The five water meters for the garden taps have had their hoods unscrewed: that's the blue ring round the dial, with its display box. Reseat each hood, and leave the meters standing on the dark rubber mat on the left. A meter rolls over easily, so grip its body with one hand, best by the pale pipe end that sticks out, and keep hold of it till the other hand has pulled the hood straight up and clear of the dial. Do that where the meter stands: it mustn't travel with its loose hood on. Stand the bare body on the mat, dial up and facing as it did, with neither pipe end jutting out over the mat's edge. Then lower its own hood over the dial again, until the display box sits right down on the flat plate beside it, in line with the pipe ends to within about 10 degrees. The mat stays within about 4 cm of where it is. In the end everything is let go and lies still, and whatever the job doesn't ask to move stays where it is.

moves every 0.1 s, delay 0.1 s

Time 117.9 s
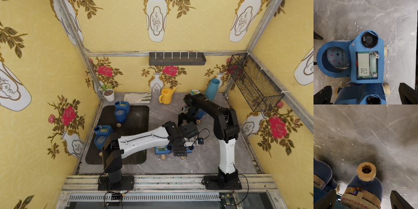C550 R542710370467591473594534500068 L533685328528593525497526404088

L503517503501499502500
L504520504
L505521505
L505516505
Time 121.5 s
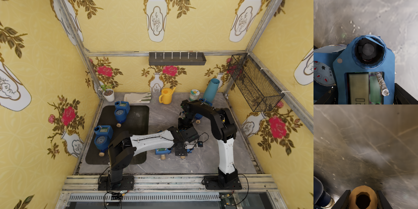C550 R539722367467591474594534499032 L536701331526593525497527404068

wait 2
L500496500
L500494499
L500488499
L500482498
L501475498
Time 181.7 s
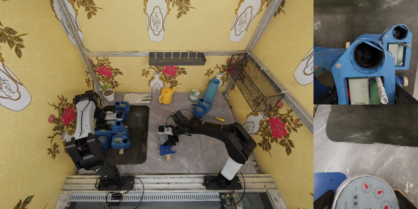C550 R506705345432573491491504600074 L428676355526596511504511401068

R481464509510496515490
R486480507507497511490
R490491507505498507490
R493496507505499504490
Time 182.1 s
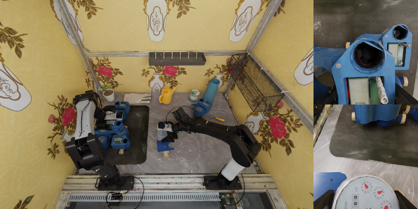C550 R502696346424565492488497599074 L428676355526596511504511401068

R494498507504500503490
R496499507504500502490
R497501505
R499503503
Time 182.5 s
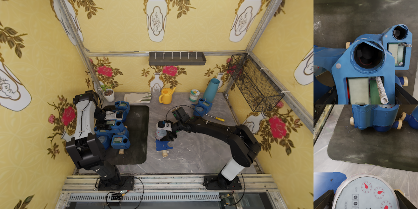C550 R501694347422563494488494599074 L428676355526596511504511401068

R500504502
R500505501
R501505500
R501505500
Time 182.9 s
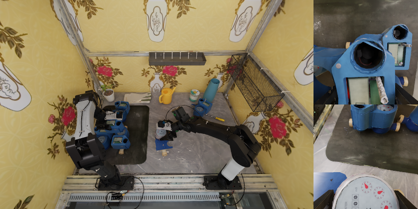C550 R500693348421562495487492599074 L428676355526596511504511401068

R501505500
R501504500
R501504500
R501503500
R501502500
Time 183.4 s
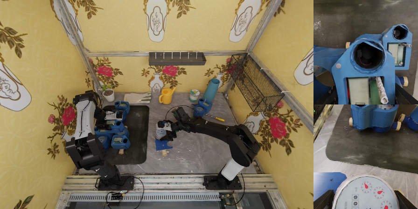C550 R500694348422562494487493599074 L428676355526596511504511401068

hold
hold
R501502500
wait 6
R493501501500501499490
R484500502501502499490
R464499503503504500490
R446493506505506501490
R434485512507508503490
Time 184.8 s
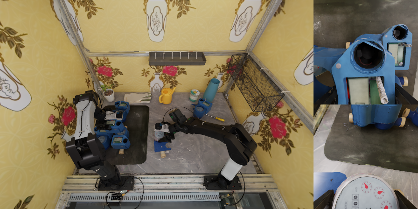C550 R496699346425566495487494599074 L428676355526596511504511401068

R430478517509509504490
R437475521509511505490
R445476523509512505490
R459480521508511504490
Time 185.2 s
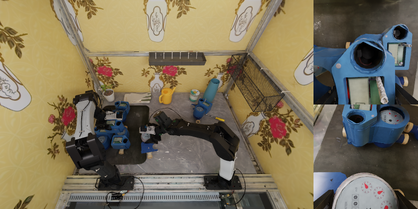C550 R476699346425566499489489599074 L428676355526596511504511401068

R468483519507510504490
R479488517506509504490
R484491516505507504490
R488489515505506505490
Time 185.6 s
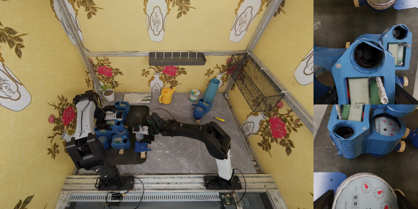C550 R468701347426568504493487599074 L428676355526596511504511401068

R488486514506505506490
R488481514506505507490
R488478513506504507490
R489478512506504507490
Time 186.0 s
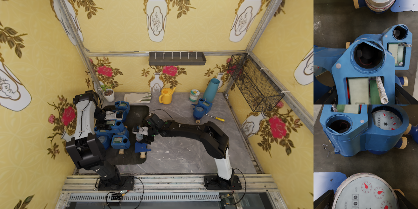C550 R468703348427568505495487599074 L428676355526596511504511401068

R490479511506504506490
R490480511505504506490
R490480511505504506490
R491481510505503506490
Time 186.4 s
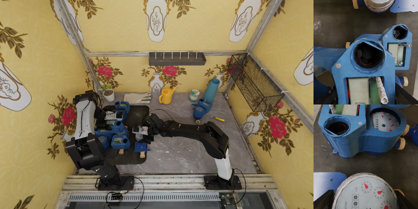C550 R467703349427568506496486599074 L428676355526596511504511401068

R492482508504502505490
R494485506504501504490
R496488503502501503490
R498494501
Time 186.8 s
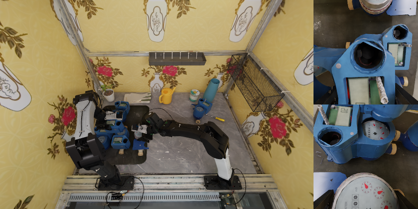C550 R465700351424565510499483598074 L428676355526596511504511401068

R500497500
R501498499
R501498500
R501498499
R501498499
R501498500
R501498499
R501498499
R501498499
R501498500
R501506500
R501513500
R501521499
R501528499500500499490
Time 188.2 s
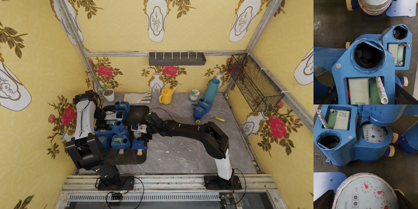C550 R465699351423563511499482598074 L428676355526596511504511401068

R502533499
R503537498499500497490
R503538498499500497490
R503540498499500496490
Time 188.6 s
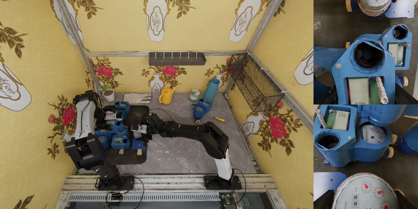C550 R464700351422561512500480598074 L428676355526596511504511401068

R503541498498500496490
R503539498498500496490
R503535498498500496490
R504531498499500496490
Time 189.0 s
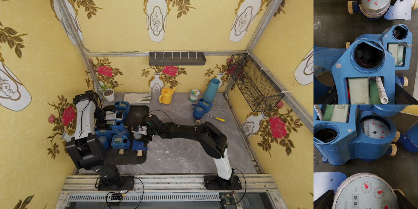C550 R464704351422562512500481598074 L428676355526596511504511401068

R504528498499500496515
R504528498499500497515
R505529497498500496512
R514545492494500488500
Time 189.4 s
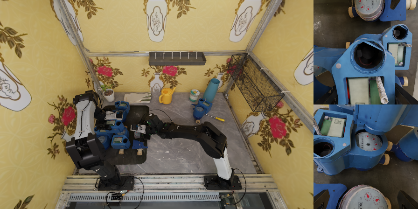C550 R461698353417553515501475597087 L428676355526596511504511401068

R519555489491500484500
R520555489491500484500
R519551490491500484500
R516541492492500486500
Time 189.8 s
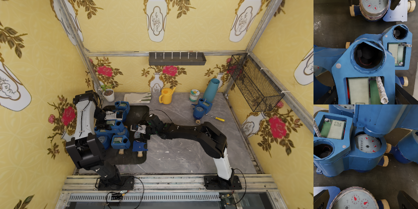C550 R461699353417553515501475597087 L428676355526596511504511401068

R514524494494500490500
R513511495496500493500
R517501495497500494500 L498499489
R521492495497500495500 L497497479501500500490
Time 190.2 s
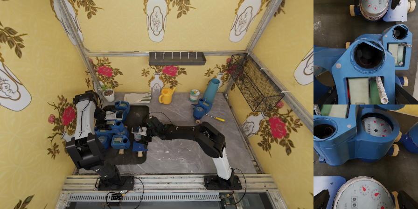C550 R464707351421560512500480598087 L428676355526596511504510401068

R526480495498500496500 L505493464
R528468495 L516486454503501501490
R536463496 L534483452503502501490
R544466496 L546485452
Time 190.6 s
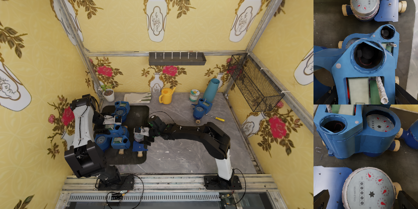C550 R469702350422562511499481598087 L429675346525596513505512401068

R558469493498500496500 L558493459
R568468491498499496500 L562501465497498498490
R570468489498499496500 L561512475495495499490
R567468487498498496500 L557520484495491499490
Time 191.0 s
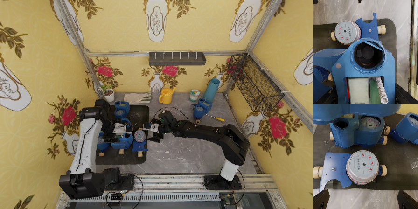C550 R485690350422561514501479598087 L449672333527596512497513401068

R555477486497497496500 L545527497496489500490
R546487485496497495500 L535531508499488500490
R531500486495497494500 L523527515501489500490
R519507487494497494500 L516523518503491500490
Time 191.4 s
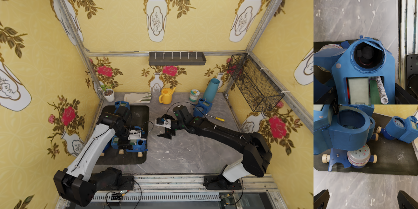C550 R500679349421559515502477597087 L464681327526596504498505400068

R512508489495498495500 L510513516504494499490
R510507491496498496500 L506506512504496499490
R509505492496499497500 L503501508504498499490
R508505492496499497500 L502500506503498500490
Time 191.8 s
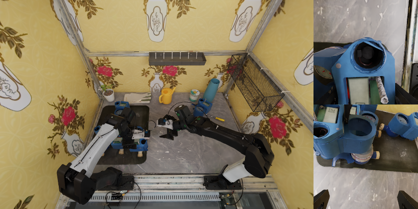C550 R502680348422561513500479598087 L467685330526596506504505400068

R508503494497499497500 L502501504
R506501496 L501501504
R504499498 L501501503
R501498499 L500500502
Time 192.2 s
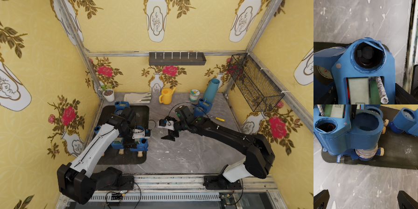C550 R503681346424564510498482598087 L467686331526596507506506400068

hold
hold
R499499501
R499498501
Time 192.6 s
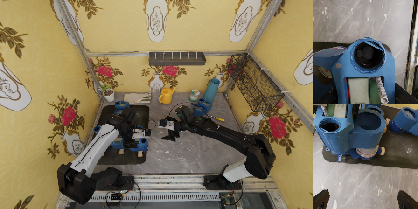C550 R504681346424564510498482598087 L467686332526596508506507400068

R499498501
R499499501
R499499501
R499499501
R499499501
R499499501
R499499501
R499499501
R499499501 L500501501501501500490
R499499501 L500502502
L499504504503500500490
L498505507505500500490
L497504508506500500490
L498502509505500500490
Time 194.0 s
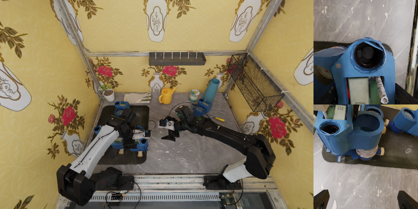C550 R504681346423564510498482598087 L467687332526596510506509401068

L499501508504500500490
L500500507503500500490
L499500505
L499500504
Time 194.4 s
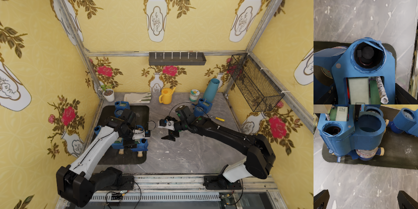C550 R504681346423564510498482598087 L467687333526596512506511401068

L499500504
L499500503
L499500503
L499500502
hold
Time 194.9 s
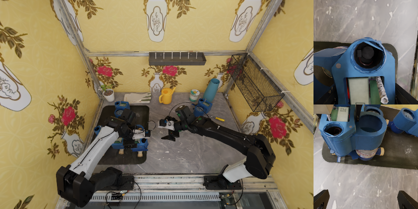C550 R504681346423564510498482598087 L467687333526596513506512401068

hold
hold
L500501499
L500504500
L500507500
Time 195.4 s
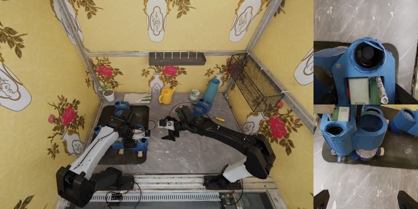C550 R504681346423564510498482598087 L467688334526596514506513401068

L500509501
L500509502
L501508503
L501508504
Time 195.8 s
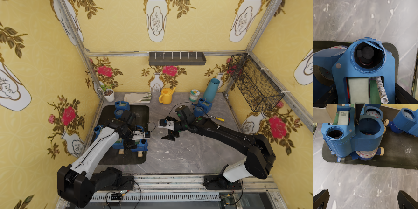C550 R504681346423564510498482598087 L466691333526596513506512401068

L501509504
L501509503
L501509503
L501509503
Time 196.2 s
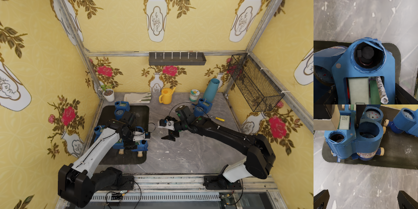C550 R504681346423564510498482598087 L466694334526596513506512401068

L501507503
L501505503
L501503502
L501502502
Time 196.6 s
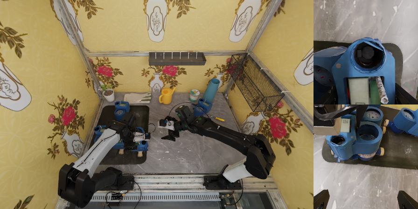C550 R504681346423563510498482598087 L466696334526596514506513401068

hold
hold
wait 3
L502501501
L503501501
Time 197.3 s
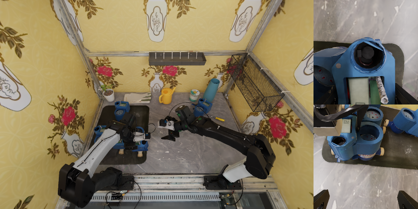C550 R504681346423563510498482598087 L466696335526595514506513401068

L503500501
L502499501
L502498501
L502499501
L502498501
L502498501
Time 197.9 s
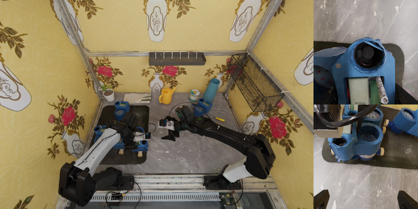C550 R504681346423563510498482598087 L466697335526596514506513401068

L502498501
L501498501
L501498501
L501498501
L501498501
L501498501
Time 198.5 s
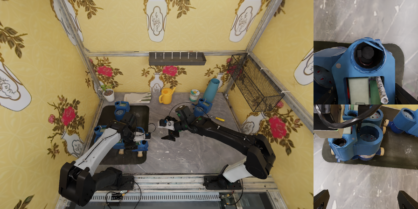C550 R504681346423563510498482598087 L466697335526596513506512401068

L501498501
L501498501
hold
hold
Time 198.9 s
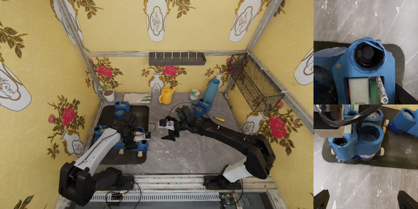C550 R504681346423563510498482598087 L467696335526596514507513401068

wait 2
L500501500
L500503499499501500490
L500504499498500501490
L500505500
L499505499498500501490
L499504500498500501490
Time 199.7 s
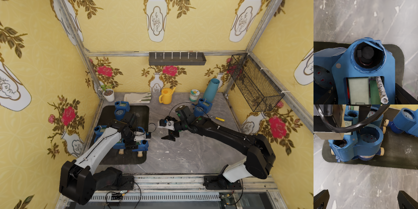C550 R504681346423563510498482598087 L467697335525596513506512401068

L499505500
L499507500497501501490
L499507500
L499509500
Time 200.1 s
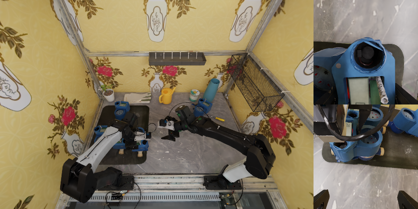C550 R504681346423563510498482598087 L467698335525596510506509401068

L500508499501501500490
L500509498
L498510497
L498508497
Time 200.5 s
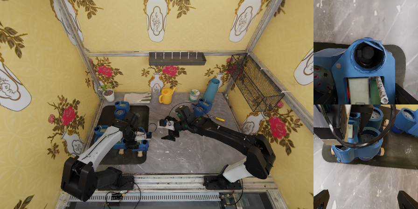C550 R504681346423563510498482598087 L467699336525596511506510401068

L498507497
L498506497
L498506497
L498506497
L498505497
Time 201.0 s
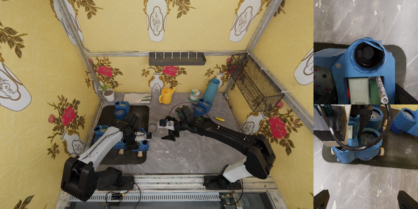C550 R504681346423563510498482598087 L467700336525596511506510401068

L498502497
L498500498
hold
hold
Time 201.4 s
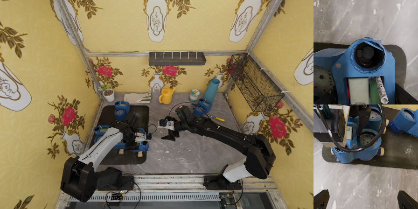C550 R504681346423563510498482598087 L467701335525596511505510401068

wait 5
L500502500
L500503501
L500504501
L500505502
L501504502500500499522
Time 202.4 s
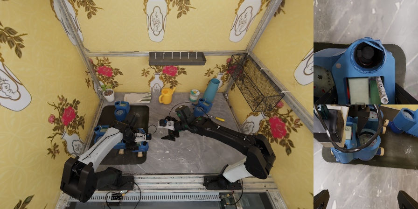C550 R504681346423563510498481598087 L467702335525596511505510401068

L501503502500500499522
L501502502500500499517
L500503501
L500503500
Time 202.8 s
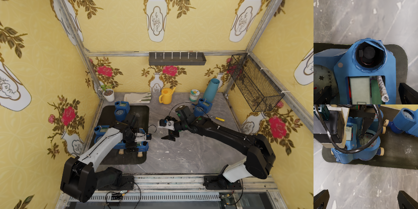C550 R504681346423563510498481598087 L467702336525596512504511401088

L500503500
L500498499
L500493500
L499487499
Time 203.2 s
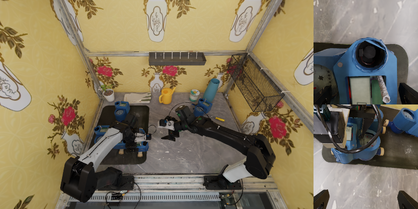C550 R504681346423563510498481598087 L467702336525596512505511401088

L499481499
L498472499
L497467498
L496465496
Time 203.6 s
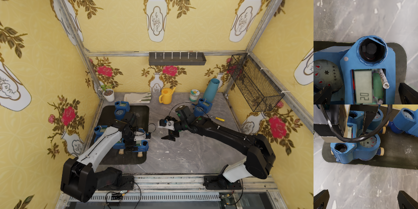C550 R504681346423563510498481598087 L466698336525596512505511401088

L496464494
L496468492
L496471492
L497481492
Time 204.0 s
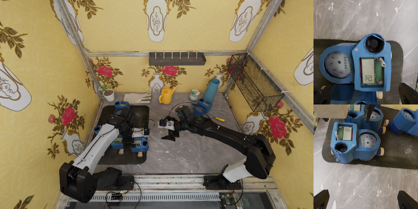C550 R504681346423563510498481598087 L465688336525596513505512401088

L498488493
L499493494
L500493497
L501493498
